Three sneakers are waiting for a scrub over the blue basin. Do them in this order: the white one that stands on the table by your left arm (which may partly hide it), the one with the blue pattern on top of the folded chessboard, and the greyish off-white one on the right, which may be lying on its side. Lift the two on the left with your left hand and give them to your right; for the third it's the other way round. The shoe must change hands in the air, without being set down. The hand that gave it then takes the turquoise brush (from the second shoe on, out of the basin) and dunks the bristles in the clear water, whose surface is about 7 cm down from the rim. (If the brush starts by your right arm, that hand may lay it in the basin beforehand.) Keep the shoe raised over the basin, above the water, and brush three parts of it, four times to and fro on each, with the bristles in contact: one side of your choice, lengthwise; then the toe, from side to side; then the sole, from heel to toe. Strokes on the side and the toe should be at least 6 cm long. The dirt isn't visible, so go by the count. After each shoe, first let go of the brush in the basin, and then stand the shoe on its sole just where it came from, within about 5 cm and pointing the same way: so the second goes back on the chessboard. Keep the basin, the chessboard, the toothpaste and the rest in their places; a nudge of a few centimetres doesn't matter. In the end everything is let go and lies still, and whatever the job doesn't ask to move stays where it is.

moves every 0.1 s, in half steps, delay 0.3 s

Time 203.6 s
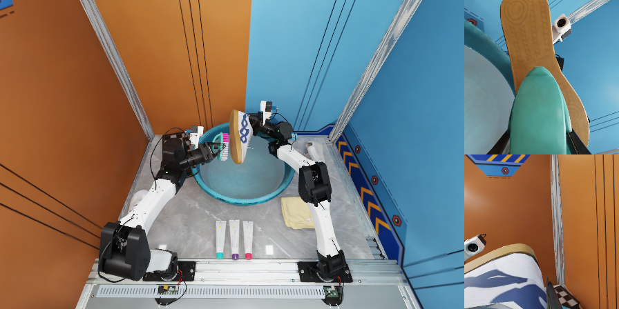C550 R505634417411459519518506598013 L493638375589502546526416453044

R497506501
R497506501 L500504500
R497506501
R499506502
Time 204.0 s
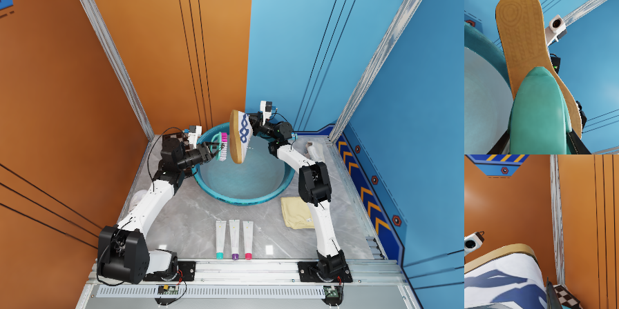C550 R505634417411459519518506598013 L492637374589501546526416452044

R499506502
R499504502
R499504502
R499504502
R499504502
R499504502 L501498476503494499490
R499504502 L503496450507486499490
R499504502 L511492436513482497490
R499504502 L519480438518480496490
